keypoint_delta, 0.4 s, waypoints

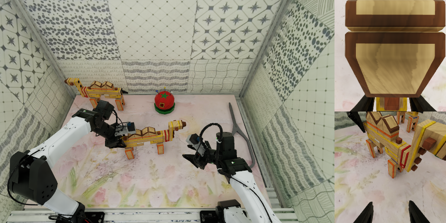R 87 699 343, -77 48 42, 48 1 87, 50. L -211 728 411, 43 90 8, 19 0 -98, 49. Camera 869, 0 77 63, 100 0 0

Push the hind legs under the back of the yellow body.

R500500500502500504498500496 L503498502513493507517492498
